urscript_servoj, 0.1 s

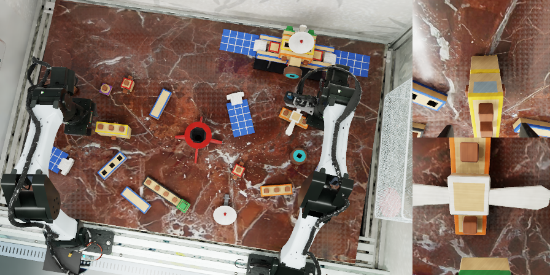R joints -5 135 122 -76 0 -80, 462 -341 75, 3 0 -100, 97 -26 3, 30. L joints 7 106 84 -70 14 -84, 336 306 103, 0 -25 -97, 100 3 -1, 47. Camera 126 -62 1361, 17 3 -98, 15 -99 0
servoj([-0.0817, 2.3492, 2.1264, -1.3246, 0.0025, -1.3944]) # right
rq_move(173) # right
servoj([0.1233, 1.8545, 1.4680, -1.2263, 0.2386, -1.4727]) # left
rq_move(128) # left

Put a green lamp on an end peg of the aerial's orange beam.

servoj([-0.0810, 2.3475, 2.1040, -1.3302, 0.0127, -1.4098]) # right
rq_move(255) # right
rq_move(127) # left
